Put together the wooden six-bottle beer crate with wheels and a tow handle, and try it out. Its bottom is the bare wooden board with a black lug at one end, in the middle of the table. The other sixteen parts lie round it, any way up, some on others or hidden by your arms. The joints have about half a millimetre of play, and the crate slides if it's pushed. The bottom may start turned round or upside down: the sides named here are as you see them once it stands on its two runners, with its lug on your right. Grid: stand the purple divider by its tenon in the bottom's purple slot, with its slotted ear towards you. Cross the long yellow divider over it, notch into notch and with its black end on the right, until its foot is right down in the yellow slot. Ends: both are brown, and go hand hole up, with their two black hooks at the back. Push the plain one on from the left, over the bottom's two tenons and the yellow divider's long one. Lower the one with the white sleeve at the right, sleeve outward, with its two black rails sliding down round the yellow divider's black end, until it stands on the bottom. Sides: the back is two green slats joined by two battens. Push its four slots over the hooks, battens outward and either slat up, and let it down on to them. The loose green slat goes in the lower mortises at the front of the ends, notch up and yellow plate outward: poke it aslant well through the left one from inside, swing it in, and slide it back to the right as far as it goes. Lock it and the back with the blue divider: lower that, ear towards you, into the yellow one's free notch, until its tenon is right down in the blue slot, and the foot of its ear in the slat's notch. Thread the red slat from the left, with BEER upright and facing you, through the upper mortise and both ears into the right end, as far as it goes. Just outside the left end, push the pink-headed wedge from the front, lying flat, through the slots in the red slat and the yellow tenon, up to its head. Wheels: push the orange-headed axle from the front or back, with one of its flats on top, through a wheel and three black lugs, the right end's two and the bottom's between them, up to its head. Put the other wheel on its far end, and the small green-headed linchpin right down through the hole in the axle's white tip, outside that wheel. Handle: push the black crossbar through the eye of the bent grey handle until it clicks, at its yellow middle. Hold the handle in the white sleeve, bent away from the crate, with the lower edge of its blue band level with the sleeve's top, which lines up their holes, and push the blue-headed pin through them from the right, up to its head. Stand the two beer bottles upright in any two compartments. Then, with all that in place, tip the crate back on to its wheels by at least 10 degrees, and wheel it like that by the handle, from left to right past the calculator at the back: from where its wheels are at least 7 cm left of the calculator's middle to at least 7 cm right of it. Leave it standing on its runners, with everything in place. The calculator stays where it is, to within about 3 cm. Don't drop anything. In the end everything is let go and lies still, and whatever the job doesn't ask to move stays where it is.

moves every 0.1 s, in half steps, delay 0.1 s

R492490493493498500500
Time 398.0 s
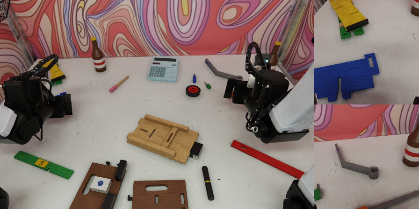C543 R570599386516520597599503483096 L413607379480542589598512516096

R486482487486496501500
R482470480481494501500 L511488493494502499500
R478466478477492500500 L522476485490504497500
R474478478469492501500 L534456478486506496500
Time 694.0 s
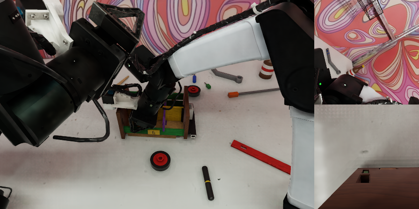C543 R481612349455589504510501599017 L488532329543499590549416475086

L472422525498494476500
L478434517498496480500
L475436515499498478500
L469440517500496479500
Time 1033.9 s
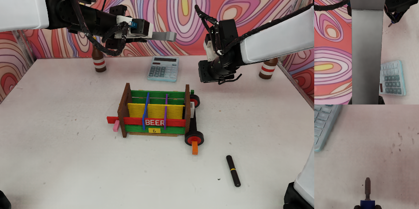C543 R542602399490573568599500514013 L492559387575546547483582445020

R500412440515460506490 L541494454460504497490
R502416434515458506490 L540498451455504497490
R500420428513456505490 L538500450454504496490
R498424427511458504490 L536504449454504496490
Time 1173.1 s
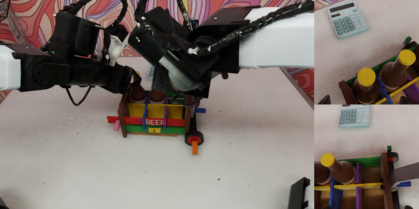C543 R513573353502566575598512487068 L480578367548556568582499443068

R521482500481498496477
R535470500468494495487
R546464497457488494500
R554472487447482495500
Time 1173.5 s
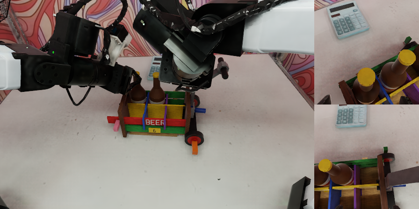C543 R516569355503570571598512484045 L480578367548556568582499443068

R554482478442478496500
R554488471439474501500
R550490466440470507500
R549488464444468516500
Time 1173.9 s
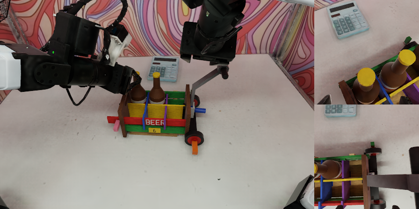C543 R526562357500584554598510485045 L480578367548556568582499443068

R545488462446468524500
R540488463453468533500
R535486465458468540500
R529488466467468548500 L488482481499500502500
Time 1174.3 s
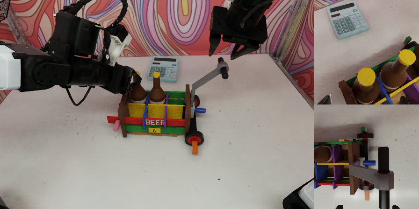C543 R537559356487593534598518488045 L480578367548556568582499443068

R525484468476470553500 L474466464496502502500
R514484471486472552500 L462450446
R503482474494474550500 L456448440494502506500
R499484478498476547500 L456454437492504507500
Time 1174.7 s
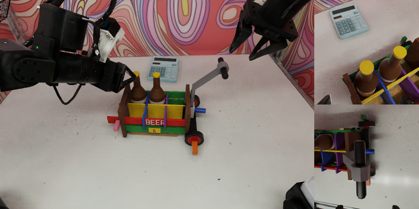C543 R547558355467591523592537490045 L476572362548554568582499443068

R491488479499480537500 L468472456491502508500
R493490480502484536500 L468470456491502508500
R494488483504486537500 L466468450489504510500
R505488484506490541500 L459456439491504508500
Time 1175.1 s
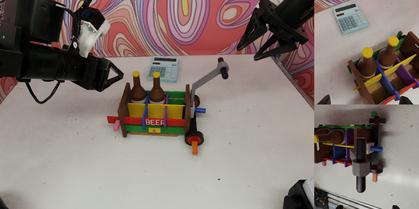C543 R550557355452585521586550493045 L471565354548557567582499442068

R499482486508490535500 L468460451493504505500
R495482485510490534500 L469464454492504507500
R493480484513492533500 L472476456491504508500
R495482485513494533500 L472476456491504508500
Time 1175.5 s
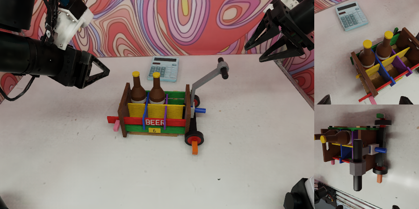C543 R554558355442578523580560494045 L466558347548558566581499442068

R494478487515494530500 L474474457492504507500
R490474489517494526500 L476476465493504505500
R490476489516494523500 L482482471494504506500
R490478489515496522500 L486488476494502506500
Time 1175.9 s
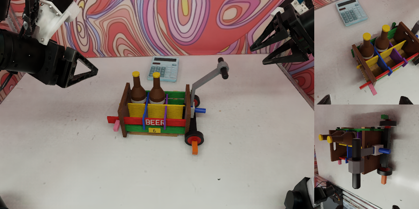C543 R556558354436572526574567495045 L462554341548560564581499441068

R487478490513496521500 L489488480495502504500
R487478490512496519500 L488484484
R489478491512496519500 L487482486
R489478491512496519500 L487482486
